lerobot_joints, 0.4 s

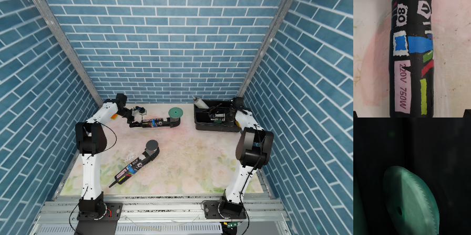R joints -13 118 96 -39 -9 -97, 504 -395 102, 50 5 -87, 87 -7 49, 29. L joints -2 137 122 -60 38 81, 515 177 89, 17 -62 -76, -98 -8 -16, 92. Camera -55 -56 798, 64 -2 -77, -1 -100 1
{"right_j1.pos": -12.8, "right_j2.pos": 118.4, "right_j3.pos": 96.3, "right_j4.pos": -38.9, "right_j5.pos": -9.3, "right_j6.pos": -97.4, "right_grip.pos": 32, "left_j1.pos": -2.4, "left_j2.pos": 137.4, "left_j3.pos": 122.3, "left_j4.pos": -59.7, "left_j5.pos": 37.9, "left_j6.pos": 80.7, "left_grip.pos": 99}

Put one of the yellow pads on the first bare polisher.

{"right_j1.pos": -18.1, "right_j2.pos": 93.9, "right_j3.pos": 72.9, "right_j4.pos": -22.6, "right_j5.pos": -13.2, "right_j6.pos": -99.4, "right_grip.pos": 38, "left_j1.pos": -2.4, "left_j2.pos": 137.8, "left_j3.pos": 122.9, "left_j4.pos": -60.4, "left_j5.pos": 38.1, "left_j6.pos": 80.8, "left_grip.pos": 100}
